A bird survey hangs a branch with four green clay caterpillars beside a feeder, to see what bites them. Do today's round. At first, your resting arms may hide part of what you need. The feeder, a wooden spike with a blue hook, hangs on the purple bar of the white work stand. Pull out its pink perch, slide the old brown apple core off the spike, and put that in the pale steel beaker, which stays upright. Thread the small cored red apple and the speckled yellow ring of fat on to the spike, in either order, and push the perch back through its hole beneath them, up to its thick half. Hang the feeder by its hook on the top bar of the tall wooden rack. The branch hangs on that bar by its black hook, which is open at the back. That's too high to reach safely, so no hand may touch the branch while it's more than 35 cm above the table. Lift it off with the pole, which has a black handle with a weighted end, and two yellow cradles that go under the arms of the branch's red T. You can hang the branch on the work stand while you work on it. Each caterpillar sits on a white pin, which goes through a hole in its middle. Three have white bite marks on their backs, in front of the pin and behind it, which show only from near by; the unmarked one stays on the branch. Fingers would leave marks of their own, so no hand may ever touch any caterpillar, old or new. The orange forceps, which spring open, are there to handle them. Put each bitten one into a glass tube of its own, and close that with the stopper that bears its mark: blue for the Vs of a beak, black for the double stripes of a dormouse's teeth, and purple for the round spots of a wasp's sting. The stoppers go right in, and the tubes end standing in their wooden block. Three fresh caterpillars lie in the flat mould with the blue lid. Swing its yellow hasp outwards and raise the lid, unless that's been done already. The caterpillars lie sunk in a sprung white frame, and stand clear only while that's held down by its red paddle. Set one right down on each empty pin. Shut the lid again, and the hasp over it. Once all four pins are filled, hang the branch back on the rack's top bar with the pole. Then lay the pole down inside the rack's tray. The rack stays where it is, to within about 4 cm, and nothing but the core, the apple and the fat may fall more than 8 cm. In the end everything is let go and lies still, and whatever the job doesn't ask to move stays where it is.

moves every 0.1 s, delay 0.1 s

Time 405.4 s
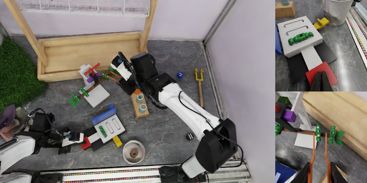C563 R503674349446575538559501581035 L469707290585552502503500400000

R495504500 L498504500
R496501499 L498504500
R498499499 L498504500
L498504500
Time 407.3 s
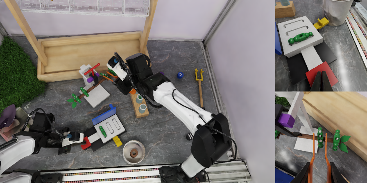C563 R499677351444574538557502582035 L469707290585552502503500400000

R502516499 L497504501
R503517497 L498504500
R504517497 L498504500
R504517497 L498504500
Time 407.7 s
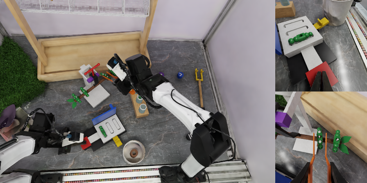C563 R498679352444573538557502582035 L469707290585552502503500400000

R504514497 L497504500
R503511497 L498504500
R503509498 L498504500
R503509498 L498504500
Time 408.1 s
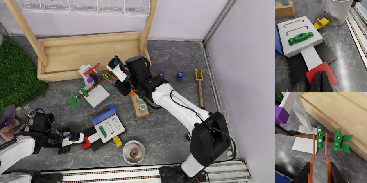C563 R498681351443573538557502582035 L469707290585552502503500400000

R503510497 L497504501
R503510497498500498500 L498504500
R503509497498500498491 L498504500
R502506499499500498491 L498504500
